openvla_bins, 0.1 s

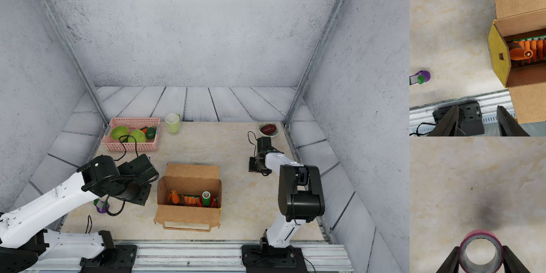R 259 157 960, 5 31 95, 99 12 -9, 48. L -223 198 663, 0 40 92, 97 22 -10, 46. Camera 875, 1 -66 -75

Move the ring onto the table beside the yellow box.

117 124 131 128 124 123 125 116 130 131 124 124 128 128
